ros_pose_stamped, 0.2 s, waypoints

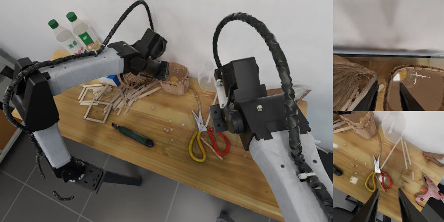R 304 -145 169, 36 21 -91, 52 -85 0, 40. L 457 124 66, 45 -4 -89, 3 -100 6, 41. Camera 91 -140 651, 33 29 -90, 35 -92 -17
right_pose: {position: {x: 0.3043, y: -0.1448, z: 0.1689}, orientation: {x: -0.941, y: -0.264, z: -0.205, w: 0.056}}
right_gripper: {position: 0.0398}
left_pose: {position: {x: 0.4570, y: 0.1238, z: 0.0661}, orientation: {x: 0.972, y: 0.020, z: 0.233, w: 0.026}}
left_gripper: {position: 0.0415}

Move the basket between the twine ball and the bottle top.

right_pose: {position: {x: 0.3043, y: -0.1449, z: 0.1688}, orientation: {x: -0.941, y: -0.263, z: -0.204, w: 0.055}}
right_gripper: {position: 0.0385}
left_pose: {position: {x: 0.4566, y: 0.1226, z: 0.0745}, orientation: {x: 0.971, y: 0.019, z: 0.238, w: 0.032}}
